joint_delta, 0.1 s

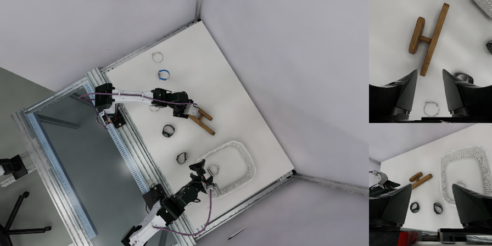R joints 13 56 72 -37 7 26, 302 -240 351, 93 9 -36, -6 -93 -37, 85. L joints -28 100 74 -24 15 15, 374 65 140, 44 -53 -72, -76 -65 2, 52. Camera 246 -106 1397, 7 10 -99, 86 -51 1

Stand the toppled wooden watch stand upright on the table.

L487593598482552579499
